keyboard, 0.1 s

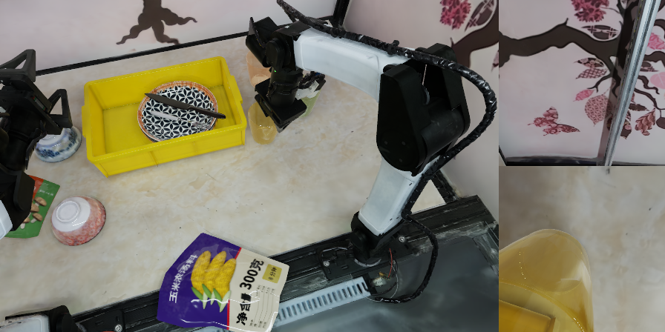R 60 605 471, -7 99 9, 55 11 -83, 45. L -365 431 429, 6 -3 100, -3 -100 -2, 91. Camera 711, 0 87 50, 100 0 0

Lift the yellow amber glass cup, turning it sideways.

R> f3
